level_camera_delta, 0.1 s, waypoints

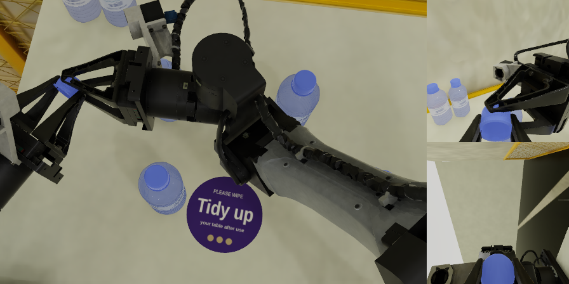R -158 467 213, -99 1 13, 0 100 -1, 30. L -170 466 200, 57 0 82, 82 0 -57, 30. Camera 701, 0 96 29, 100 0 0

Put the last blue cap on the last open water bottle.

R500500500501500500470 L500500500499499501470
